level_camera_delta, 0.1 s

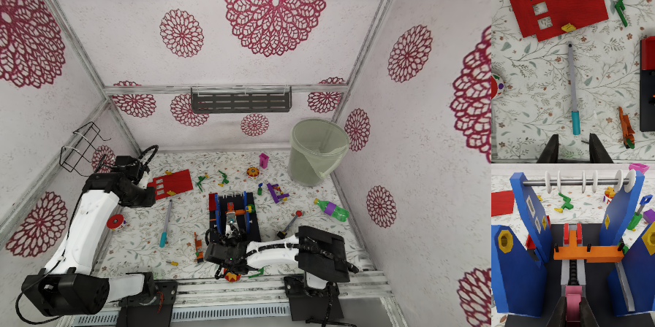R -52 774 325, -11 47 87, 99 1 12, 12. L -363 651 370, 0 95 32, 100 -1 4, 26. Camera 884, 0 76 65, 100 0 0

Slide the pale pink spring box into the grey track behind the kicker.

R503503484499500499488 L500500500500500500499
